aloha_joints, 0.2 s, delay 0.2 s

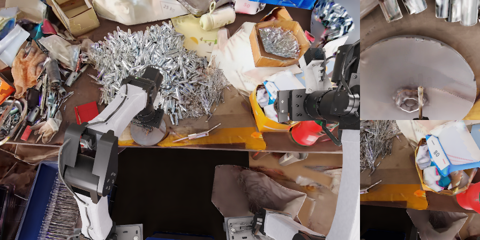R joints -14 77 99 -84 -5 -12, 278 -285 316, 47 -2 -88, -2 -100 2, 92. L joints -21 118 88 -62 1 -2, 354 97 45, -3 1 -100, -33 -94 0, 3. Camera 34 10 841, 39 -2 -92, -7 -100 0
[-0.371, 2.055, 1.544, -1.080, 0.019, -0.035, 0.03, -0.244, 1.341, 1.734, -1.463, -0.084, -0.208, 1.00]

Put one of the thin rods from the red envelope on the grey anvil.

[-0.431, 2.009, 1.446, -0.945, 0.018, -0.104, 0.00, -0.244, 1.341, 1.734, -1.463, -0.084, -0.208, 1.00]
